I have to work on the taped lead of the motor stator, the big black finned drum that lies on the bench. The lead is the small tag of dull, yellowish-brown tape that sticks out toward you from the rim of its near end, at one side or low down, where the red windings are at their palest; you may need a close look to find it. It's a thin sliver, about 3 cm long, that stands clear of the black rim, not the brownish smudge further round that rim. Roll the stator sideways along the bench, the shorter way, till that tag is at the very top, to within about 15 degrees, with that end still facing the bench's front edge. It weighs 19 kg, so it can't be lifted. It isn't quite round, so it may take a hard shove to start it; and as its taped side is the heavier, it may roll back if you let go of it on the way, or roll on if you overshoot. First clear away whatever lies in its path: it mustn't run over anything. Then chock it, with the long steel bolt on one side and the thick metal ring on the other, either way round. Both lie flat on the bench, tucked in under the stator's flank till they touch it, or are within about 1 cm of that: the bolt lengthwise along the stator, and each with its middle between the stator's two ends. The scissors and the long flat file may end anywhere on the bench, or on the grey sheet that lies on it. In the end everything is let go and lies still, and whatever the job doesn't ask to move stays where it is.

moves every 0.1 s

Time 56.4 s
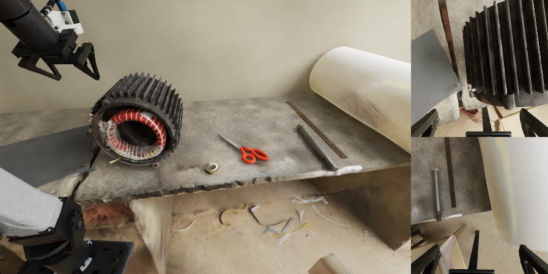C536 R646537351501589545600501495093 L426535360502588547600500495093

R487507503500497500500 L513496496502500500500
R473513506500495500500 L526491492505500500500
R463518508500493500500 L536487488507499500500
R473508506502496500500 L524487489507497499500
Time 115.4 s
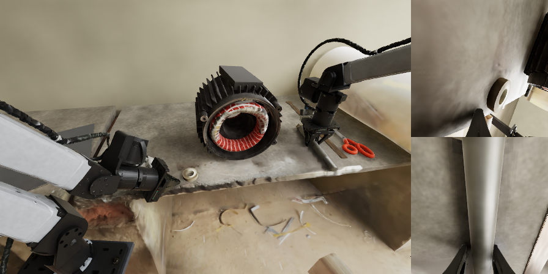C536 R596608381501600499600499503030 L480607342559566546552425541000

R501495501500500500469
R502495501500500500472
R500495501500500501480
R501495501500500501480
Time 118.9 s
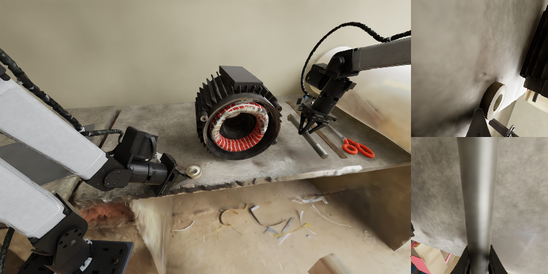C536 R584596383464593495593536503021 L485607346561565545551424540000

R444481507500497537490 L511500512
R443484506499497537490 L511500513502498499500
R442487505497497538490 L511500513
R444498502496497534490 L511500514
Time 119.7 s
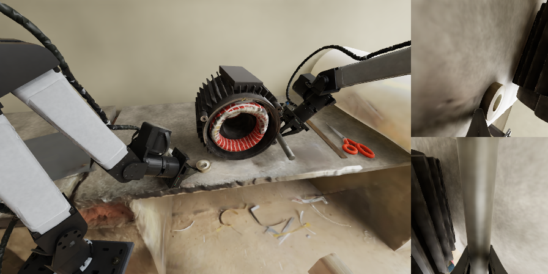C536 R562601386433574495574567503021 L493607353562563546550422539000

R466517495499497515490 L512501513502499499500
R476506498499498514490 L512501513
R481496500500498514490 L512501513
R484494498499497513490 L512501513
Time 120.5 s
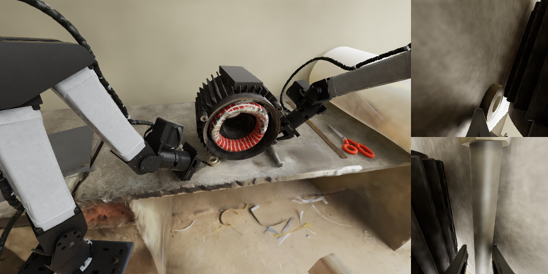C536 R556603387427568496568573505030 L500607360563561547548421538000

R507490495498497506500 L510501511
R515491496497499503500 L509501509
R516495497 L506501507
R519499498498500500500 L505501506
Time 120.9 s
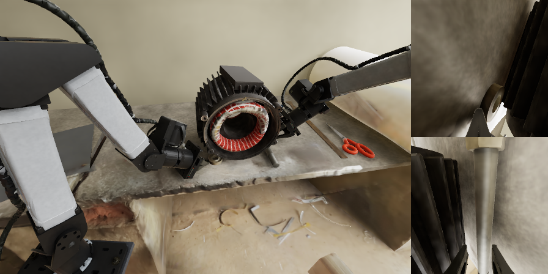C536 R556601387422562494562578505030 L502607362563561548548421538000

R518502497498499500500 L505501505
R517504497498499501500 L504501504
R517506496497499501500 L504501504
R516509496497499500500 L504501504
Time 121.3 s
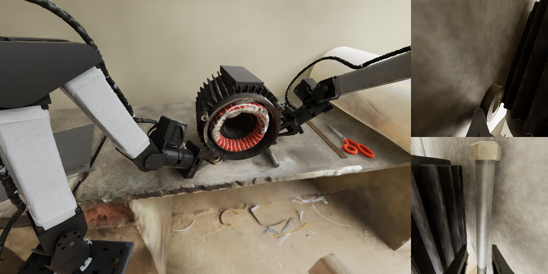C536 R559599389419558494558582506030 L502607362563561548548421538000

R516512495496499500500 L504501504
R515514494496499500500 L504501504
R513516493495500499500 L504501504
R511517492495500498500 L504501504
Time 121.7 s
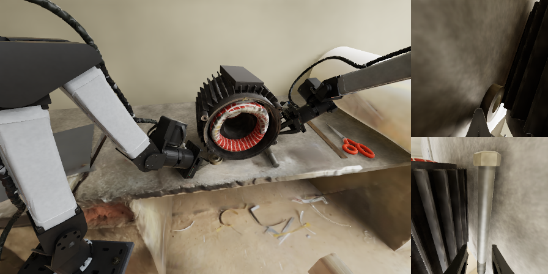C536 R562597390416554495554584507030 L502607362563561548548421538000

R509519491495500497500 L504501504
R508519491495500496500 L504501504
R508519492495500495500 L504501504
R508519492495500495500 L504501504
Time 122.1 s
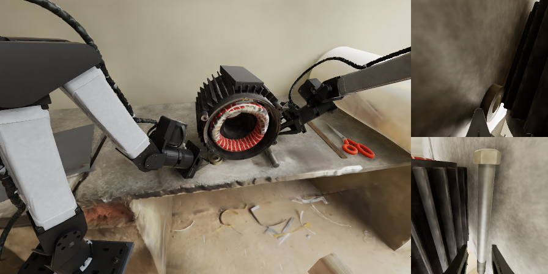C536 R562597389416554494553584507030 L502607362563561548548421538000

R508518493495500495500 L504501504
R507517493495501496500 L504501504
R506515495496501496500 L504501504
R503511497497501497500 L504501504
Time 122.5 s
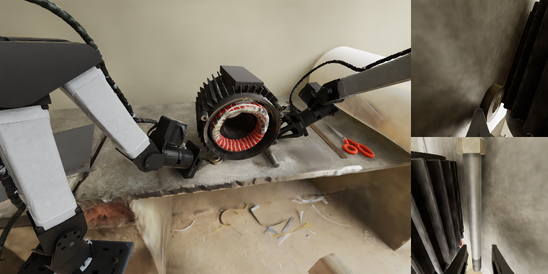C536 R564601387417556492555583504030 L502607362563561548548421538000

R501505500 L504501504
L504501504
R499498502 L504501504
R499498502 L504501504
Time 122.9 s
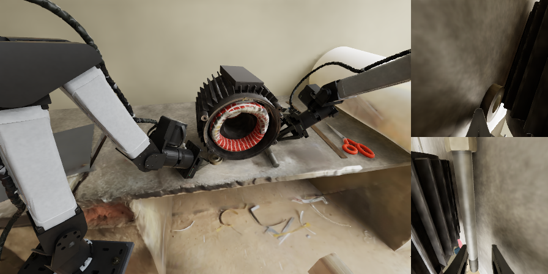C536 R564602387418557492557582503030 L502607362563561548548421538000

R499497502 L504501504
R499498502 L504501504
R499498502 L504501504
R499498502 L504501504
R499498502 L504501504
R499498502 L504501504
R499498501 L504501504
L504501504
L504501504
L504501504
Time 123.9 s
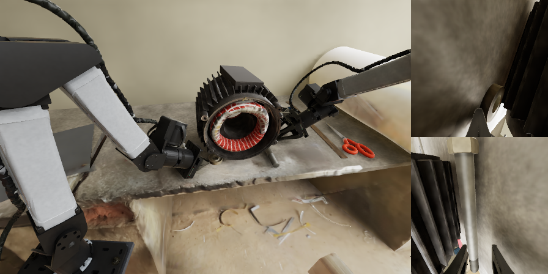C536 R564602388418557492557582503030 L502607362563561548548421538000

R499499500500500500470 L493498495
R500499500500500500470 L481495486
R500499500500500500489 L481496486
R496505500 L476490484502500499514
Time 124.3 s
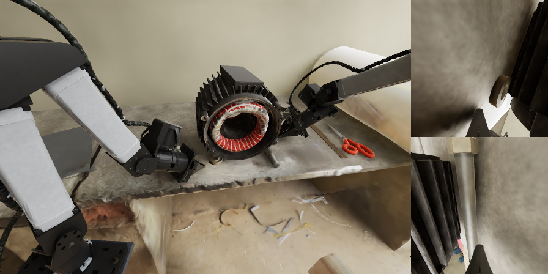C536 R564602388418557492557582503000 L497607357563562547548422539001

R491510499 L474484487503500499510
R491512499 L475483488503500499507
R488512498 L474478490503500499523
R484512495 L477469495505501497524
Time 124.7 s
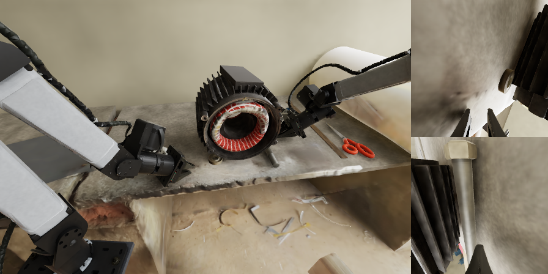C536 R562603389418556493556583503000 L487604352561564547549423542027

R482512494 L473465494505502497514
R481512494 L473465492505503497527
R482511494 L477466492505504497526
R484510494 L481471492504505498513
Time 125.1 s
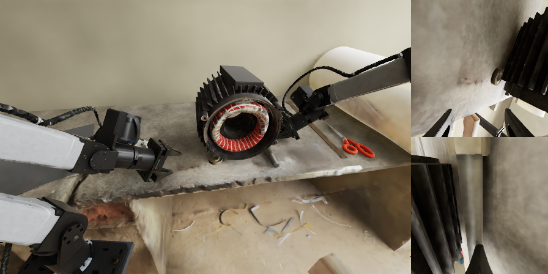C536 R556604388417556493556583504000 L477596350560563549547422542059

R486509495 L485476492504505498500
R490509495 L493480497504505498500
R485509495 L501480503507505497500
R481509494 L506479508509504497500
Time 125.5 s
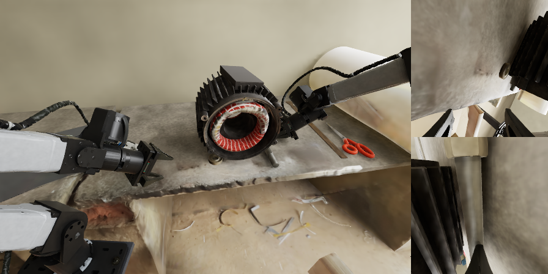C536 R556604388417556494556583501000 L472596345560567544549426546060

R478509493 L508476513511503496500
R477509492502497499500 L508474516512502496500
R479510492501497499500 L508473517513502495500
R479510491501497498500 L508474517512502495500
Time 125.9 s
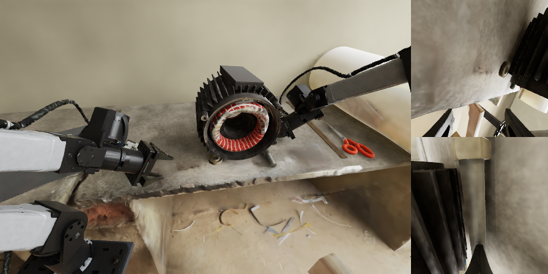C536 R552603389417555494555583502000 L473595345561566544549425544060

R479512491500498498500 L506478514510501496500
R480513491500498498500 L504485511508500497500
R481515490500498498500 L502491507505500498500
R486516491499498497500 L500496504
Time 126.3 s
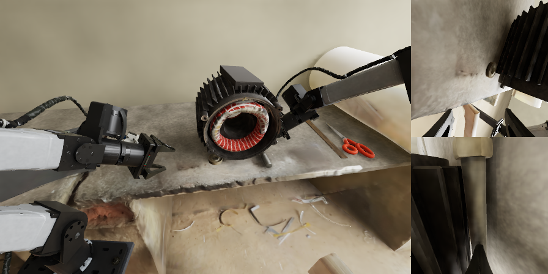C536 R548603388417555494555584504000 L474590348564560548547420537060

R493513494499499497500
R494513494499499497500
R494513494499499497500 L500502499
R494513494499499497500 L500502499
R494513494499499497500 L500502499
